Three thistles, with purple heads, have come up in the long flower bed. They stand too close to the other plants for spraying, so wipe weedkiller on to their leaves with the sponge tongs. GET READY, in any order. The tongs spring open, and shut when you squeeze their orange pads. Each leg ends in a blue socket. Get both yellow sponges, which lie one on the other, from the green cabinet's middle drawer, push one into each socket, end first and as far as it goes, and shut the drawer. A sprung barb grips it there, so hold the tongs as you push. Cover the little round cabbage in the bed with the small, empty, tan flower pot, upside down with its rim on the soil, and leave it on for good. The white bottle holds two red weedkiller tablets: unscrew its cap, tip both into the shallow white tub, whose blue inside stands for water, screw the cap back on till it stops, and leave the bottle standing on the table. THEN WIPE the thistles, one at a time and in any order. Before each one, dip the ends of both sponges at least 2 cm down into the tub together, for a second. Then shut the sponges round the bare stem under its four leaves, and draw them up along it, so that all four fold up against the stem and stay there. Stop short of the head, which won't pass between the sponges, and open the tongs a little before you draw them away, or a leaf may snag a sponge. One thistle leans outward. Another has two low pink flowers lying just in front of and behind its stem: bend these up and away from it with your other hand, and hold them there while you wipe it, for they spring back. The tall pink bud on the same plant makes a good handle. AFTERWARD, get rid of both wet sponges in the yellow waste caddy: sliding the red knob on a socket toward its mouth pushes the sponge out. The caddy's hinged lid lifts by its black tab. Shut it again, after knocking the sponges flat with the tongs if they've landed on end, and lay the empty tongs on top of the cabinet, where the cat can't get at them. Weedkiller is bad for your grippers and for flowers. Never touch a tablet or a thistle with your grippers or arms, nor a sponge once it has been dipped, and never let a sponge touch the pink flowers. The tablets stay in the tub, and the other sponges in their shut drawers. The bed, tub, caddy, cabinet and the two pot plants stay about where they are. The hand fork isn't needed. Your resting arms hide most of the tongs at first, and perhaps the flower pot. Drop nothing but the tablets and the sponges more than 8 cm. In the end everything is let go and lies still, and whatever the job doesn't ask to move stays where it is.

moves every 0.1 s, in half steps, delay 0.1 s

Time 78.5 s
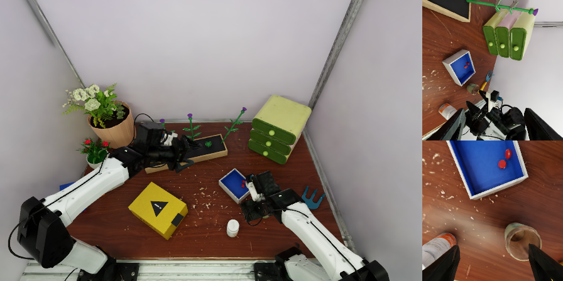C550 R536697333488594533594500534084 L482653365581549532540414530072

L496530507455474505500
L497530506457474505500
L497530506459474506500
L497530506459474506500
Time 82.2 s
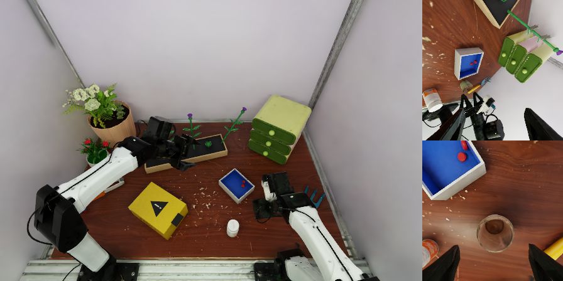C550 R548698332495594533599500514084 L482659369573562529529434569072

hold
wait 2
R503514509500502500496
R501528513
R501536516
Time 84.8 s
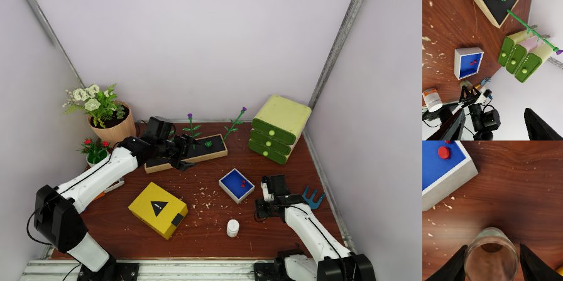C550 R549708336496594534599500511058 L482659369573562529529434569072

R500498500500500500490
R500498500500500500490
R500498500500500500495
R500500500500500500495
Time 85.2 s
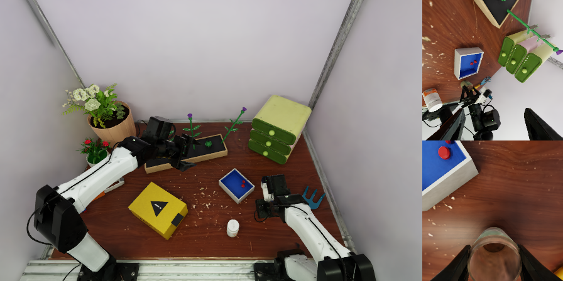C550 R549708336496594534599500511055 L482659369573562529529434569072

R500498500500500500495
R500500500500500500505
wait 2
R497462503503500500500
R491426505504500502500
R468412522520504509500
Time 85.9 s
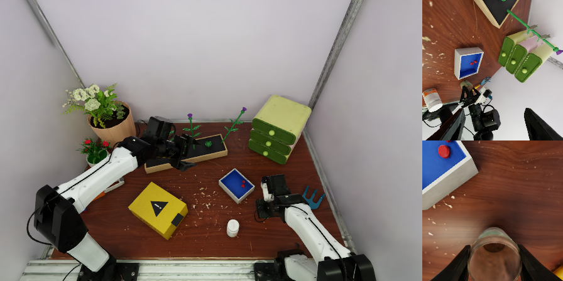C550 R548705336496594533599500512055 L482659369573562529529434569072

R450414537534508518500
R437438538538512525500
R435446545539514529500
R454460541532514522500
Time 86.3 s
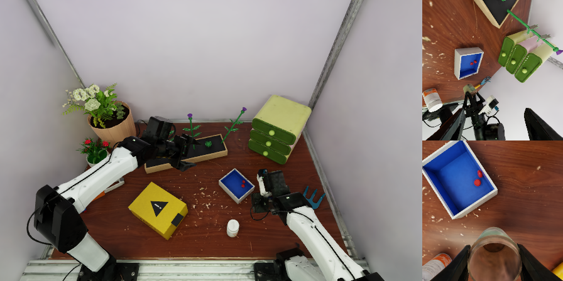C550 R540695340488588546599506513055 L482659369573562529529434569072

R454460547533514526500
R448456553537514531500
R435446559544512538500
R429436565547510544500
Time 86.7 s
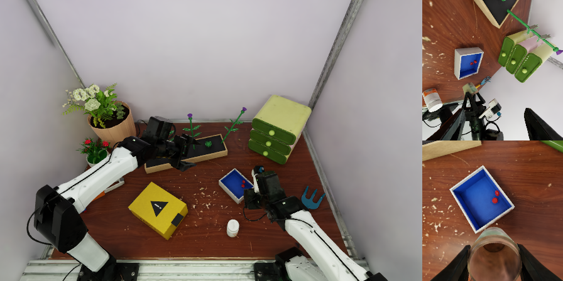C550 R531691345478578559598518513055 L482659369573562529529434569072

R426426570548510548500
R425420572550508549500
R422418572547504552500
R422416569545502553500
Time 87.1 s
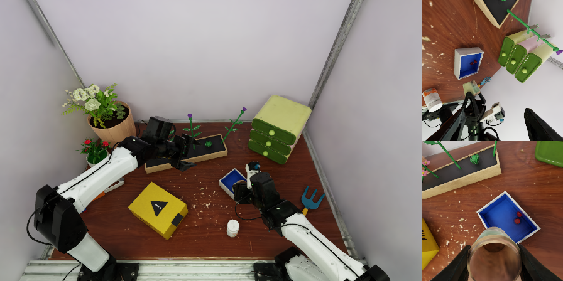C550 R520685352466561571593533516055 L482659369573562529529434569072

R422410566545500556500
R418404562545496559500
R418400559545492562500
R421394556545490562500
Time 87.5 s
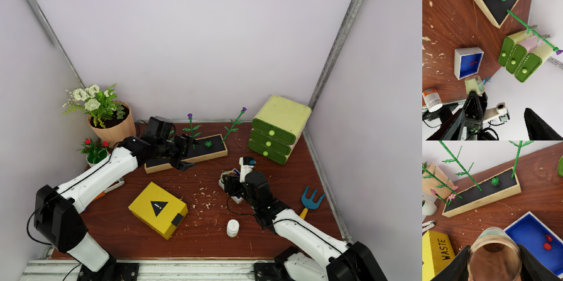C550 R510680360455542578584549522055 L482659369573562529529434569072

R430398548541490558500
R440402535537490550500
R453410526533490543500
R461416520530492537500
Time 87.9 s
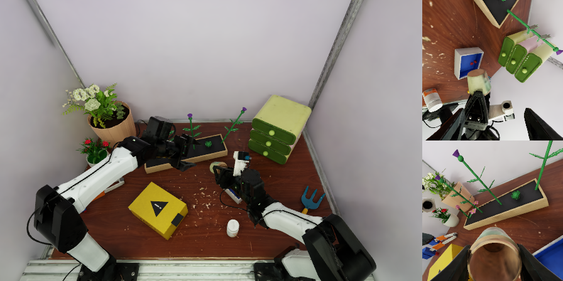C550 R501675366445524580572562531055 L482659369573562529529434569072

R473426515525494532500
R476432512522494526500
R476434512521494525500
R474440514519494523500
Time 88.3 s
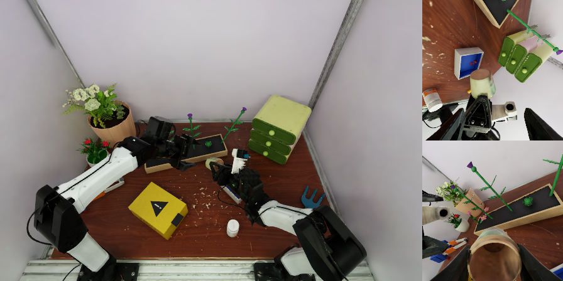C550 R499672368442516580566566535055 L482659369573562529529434569072

R474442514519494523500
R474440514519494523500
R478440512518494522500
R483442508518496519500
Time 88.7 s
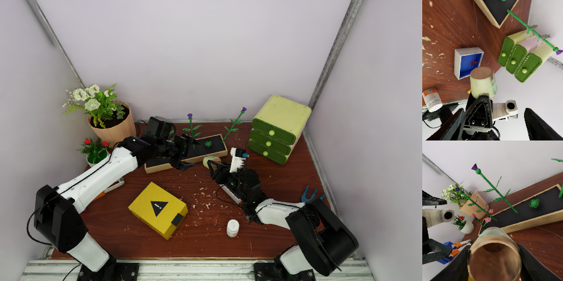C550 R496671369439511579562569538055 L482659369573562529529434569072

R489446505515498516500
R490450504515498513500
R491456505514498512500
R490456504512498510500
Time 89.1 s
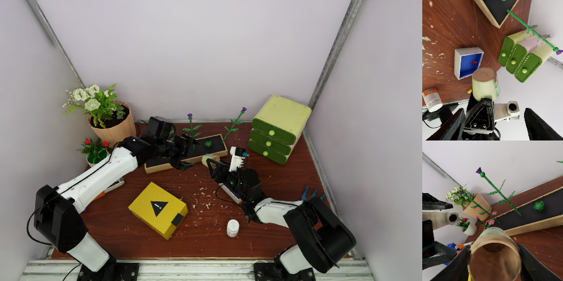C550 R496668370439507579560569540055 L482659369573562529529434569072

R493462504511498509500
R496474501507500507500
R499488501
hold
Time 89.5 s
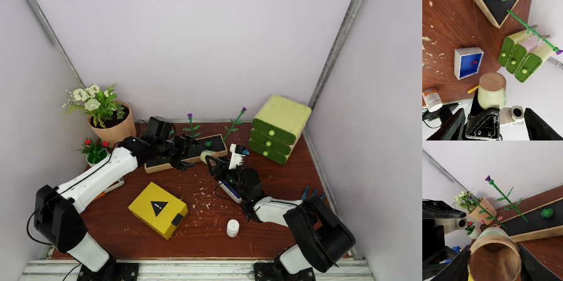C550 R495663370438501578556570544055 L482659369573562529529434569072

hold
R501504501
R501504501
R501504501
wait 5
L514512506
L527522511
L534530515
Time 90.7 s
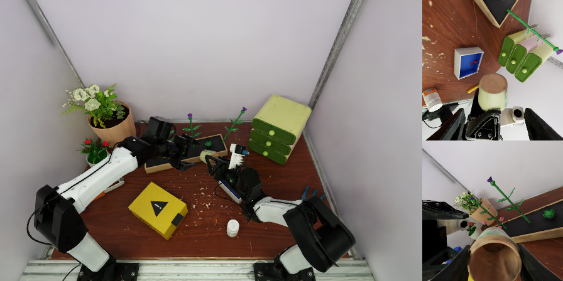C550 R495663370438500578556570544055 L483658368573561529529433568072

L531536521
L525542526497496503500
L519540526497494503500
L519534523497494503500
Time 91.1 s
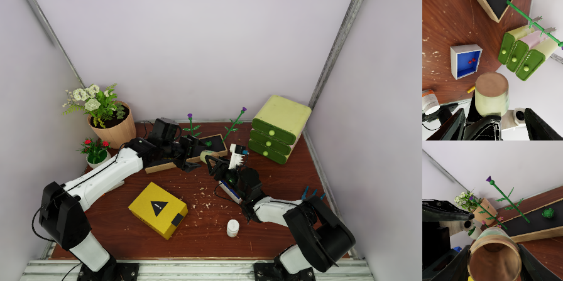C550 R495664370438501578556570544055 L487661369574561528530433568072

L518532522497494503500
L518534522497496503500
L512530522497496503500
L512526522498494504500
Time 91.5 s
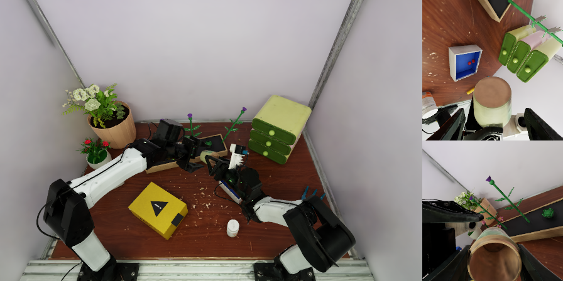C550 R495664370438501578556570544055 L489663370574561528530433568072

L514524520500494503500
L512522519
L509520519
L505520520497494503500
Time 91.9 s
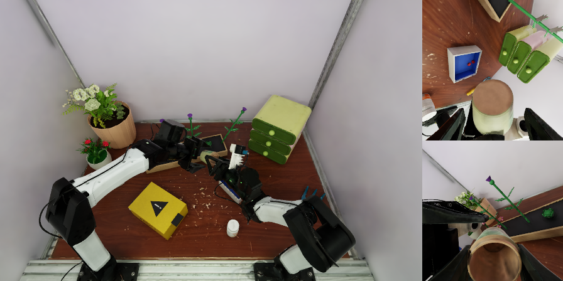C550 R495664370438501578556570544055 L490664370574561528530432567072

L504522518497496503500
L504522518497496503500
L504516516
L503502511500496500495
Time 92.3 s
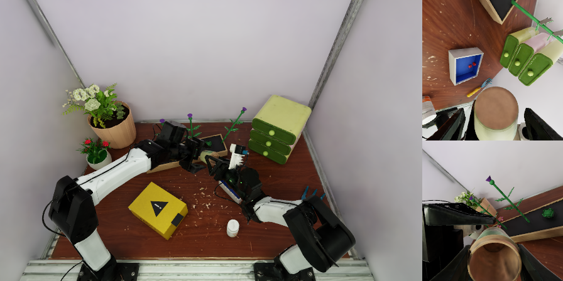C550 R495664370438501578556570544055 L491668371573563528530434569072

L500490508501498499495
L500488506501498499490
L500492503501500499490
L499500499500500500490
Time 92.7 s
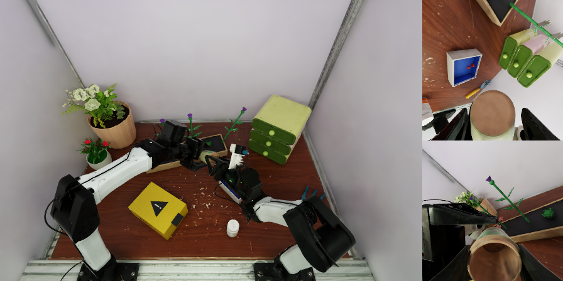C550 R495664370438501578556570544055 L491666372573562529529433569062

L499502499499500501490
L500502497499500501490
L500502497500500500490
R500504497 L499502499500500500490
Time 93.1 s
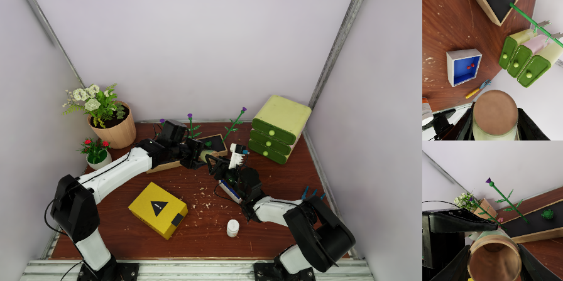C550 R495663371439500579557570544055 L491666372573562529529434569051

R500504497 L500502500500500500495
R500504497 L500502500500500500495
R500504497 L499502499500500500495
R500504497 L499502499500500500505
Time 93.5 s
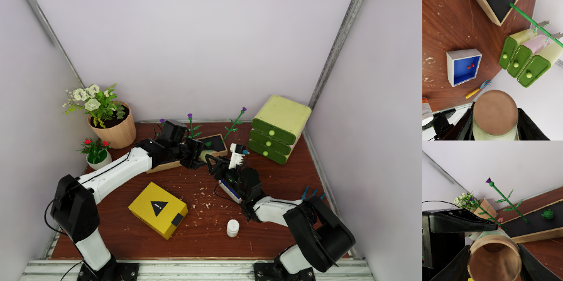C550 R495663371439501579557570544055 L491666372573562529529434569051

R500504497
hold
R500504497
R500504497
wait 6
R499500499501498499526
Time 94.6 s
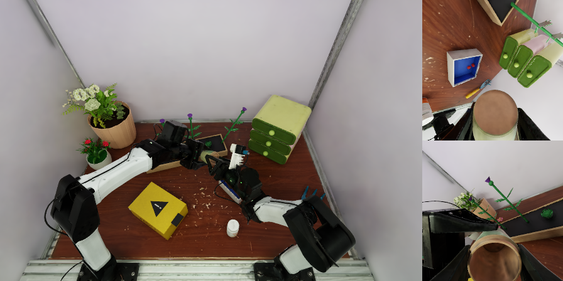C550 R495664370439501579557570543055 L491667372573562529529434569051

R499498499501498499526
R501498501500500500517
R504500504 L500496500
R506500506 L500496500
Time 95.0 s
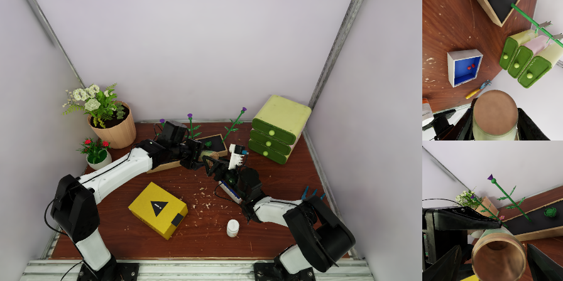C550 R494664370436501577555570545080 L491667372573562529529434569051

R506500506 L500496500
R506500506 L501496499
R504500504 L501496499
R503500503
hold
R522500479
R541500456
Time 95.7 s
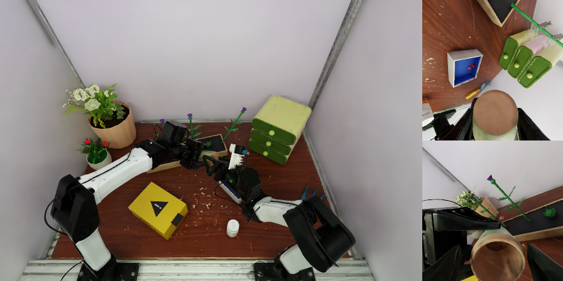C550 R494664369437501578556570544080 L491667372573562529529434569051

R547498444 L500496500
R559496466503510494500
R564510492502518484500 L501496501
R572530517498528474500 L503502509513500507500
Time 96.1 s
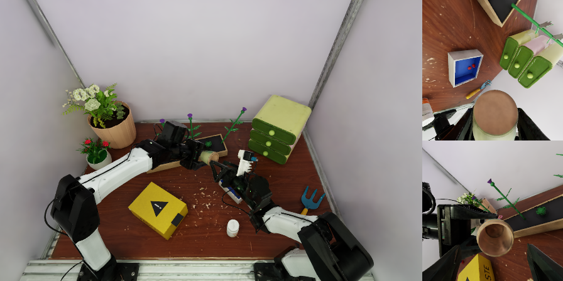C550 R503662363441499581559568544080 L491667372572563529530434569051

R576542533495534469500 L504508516525500518500
R557536528495526474500 L502508517525498518500
R560536531496528473496 L505512523532498522500
R566534537496530470500 L504516530536498526500
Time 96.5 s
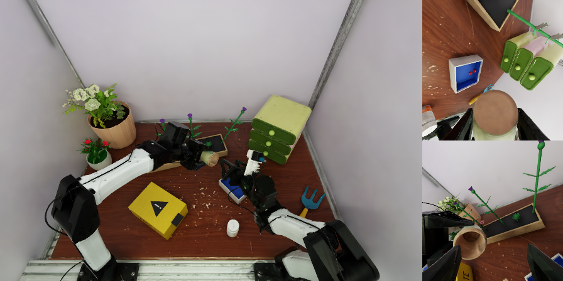C550 R513667368454507589572561533079 L491668373568565534535430563051

R554528531496526476500 L502514531531496521500
R557532537495528472491 L502520534532496525500
R561528541495530469495 L502528537536496529500
R551518537496524476495 L503528533529496525500
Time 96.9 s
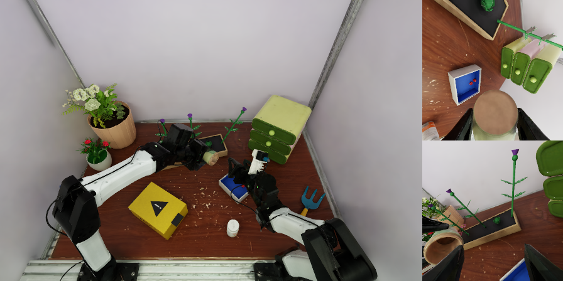C550 R523672372469514594584550521070 L492668375561566544543426551051

R558514541496528473490 L505534534530496529500
R561514544495528472495 L501538538533494532500
R551512539495524474493 L499534534526494527500
R557516540492526472490 L501534535529494530500
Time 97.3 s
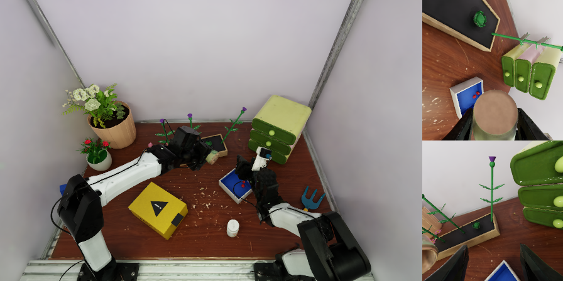C550 R532675378484519597592539507062 L493671378552566554553425541051

R564520541492528469495 L499536537532492533500
R553514535492524474495 L499530534528494529500
R559518538491526473494 L501532535530494532500
R564518541489526469495 L498532538532492536500
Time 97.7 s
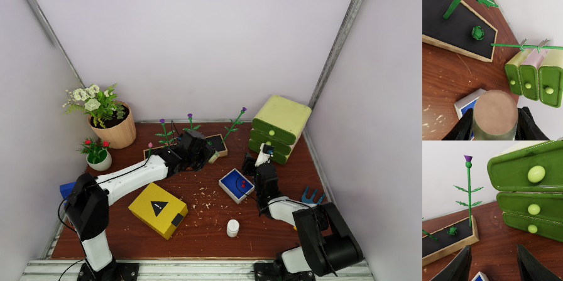C550 R539679383499524597596527495051 L493674381543566562562429532051

R553512535492522474500 L499528534528492529500
R557516534489522474500 L499530534529492533500
R556516532488524473500 L498524538532490536500
R560516540487524471500 L499526542536490543500
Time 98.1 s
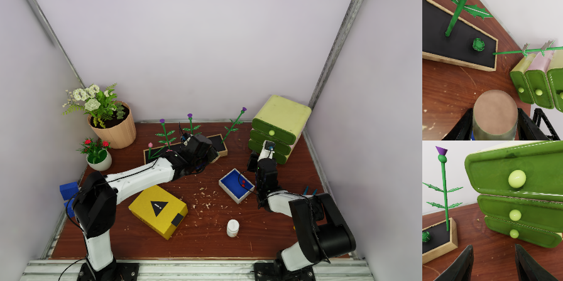C550 R547682388512527595598515484050 L493677384534564569571435525051

R563520540485526470500 L500526544539488546500
R545514524489518480500 L499522545539488546500
R525506512493510487500 L498518547540486548500
R510500504496506493500 L498514547538484549500
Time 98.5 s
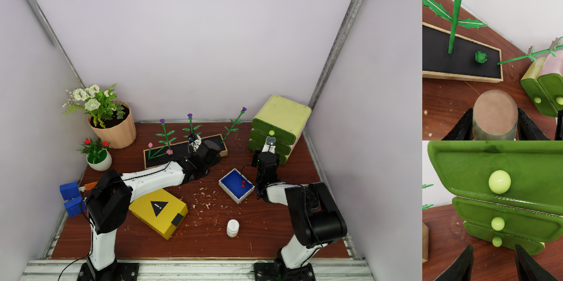C550 R555685393526531592596501473050 L494683388518557580585451516051

R506498506 L498512547537482550500
R503498506 L496514542534482550500
R503496506 L493516539533480552500
R500498506 L491518537531478550500
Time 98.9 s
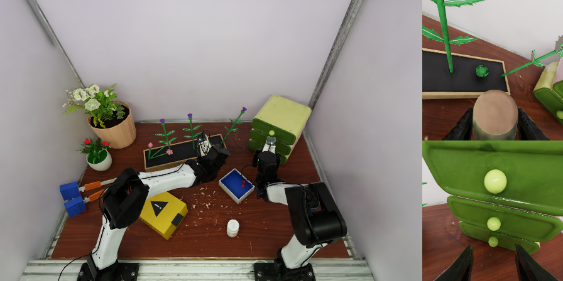C550 R556684393528531591596499471050 L496686394502547588594469514051

L489518532529478547500
L491516525522480540500
L490512521518482533500
L490508518516484529500
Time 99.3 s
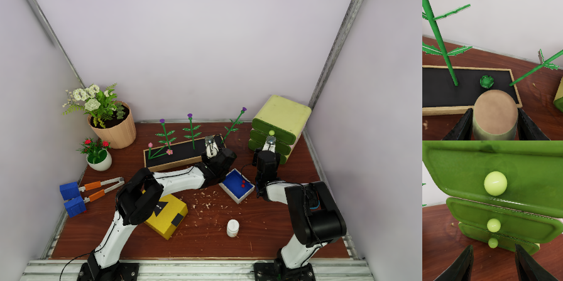C550 R556685394528531591596498471050 L496689398489537592598487517051

L490510512514486523500
L491516511512484524500
L494520511512484524500
L496520510509486521500
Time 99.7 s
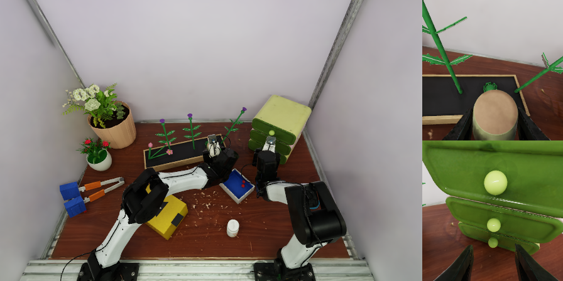C550 R556685394528531591596498471050 L496689400482531593598495520051

L493520504507488516500
L493514501504490510500
L494510500506492506500
L496514498504494504500
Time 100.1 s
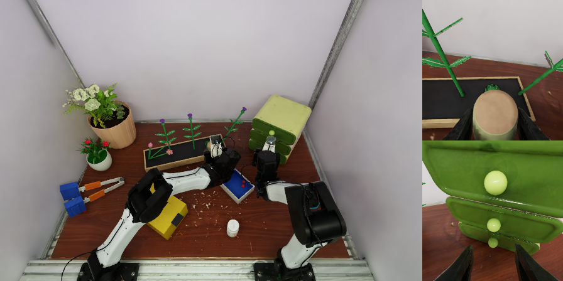C550 R556685394528531591596498471050 L496689401478528594597500523051

L496518498503494506500
L496520498501496504500
L499516499
L499506499
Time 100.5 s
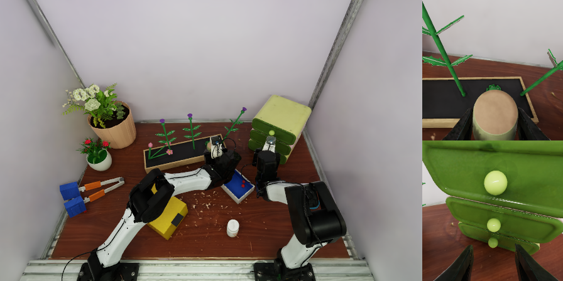C550 R556685394528531591596498471050 L495691401476526593597502525051

hold
hold
hold
hold
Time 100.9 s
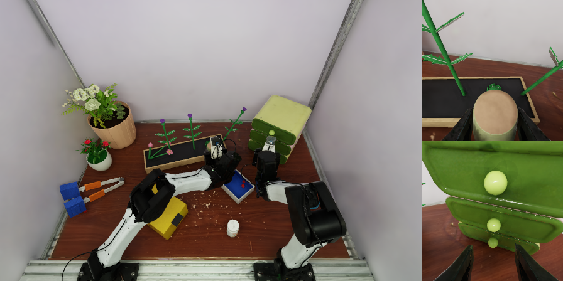C550 R556685394528531591596498471050 L495691401475526593597502525051

hold
L495498527
L490498554
L488496578
L485500586
